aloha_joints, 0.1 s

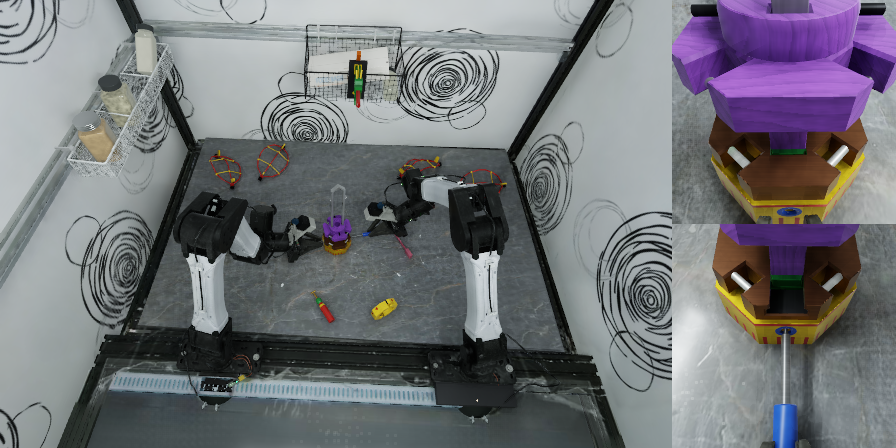R joints 14 133 91 -49 -50 -92, 374 -69 26, -21 74 -64, 96 27 0, 11. L joints -12 120 37 43 58 35, 331 90 26, 25 -91 -34, -96 -27 0, 16. Camera -197 24 930, 55 1 -84, 4 -100 1
[-0.206, 2.091, 0.638, 0.758, 1.004, 0.607, 0.18, 0.248, 2.322, 1.587, -0.849, -0.875, -1.614, 0.12]

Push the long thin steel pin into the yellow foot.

[-0.206, 2.091, 0.638, 0.758, 1.004, 0.607, 0.17, 0.280, 2.320, 1.587, -0.810, -0.871, -1.564, 0.00]
